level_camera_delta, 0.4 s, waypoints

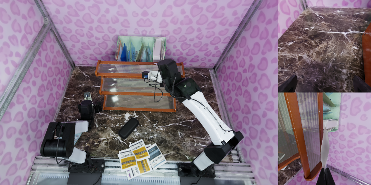R 128 596 497, 2 51 86, 3 -86 51, 1. L -328 912 481, -22 53 82, 97 9 21, 90. Camera 973, -1 85 53, 100 1 0

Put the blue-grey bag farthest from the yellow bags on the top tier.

R496512513500499497499 L500500500
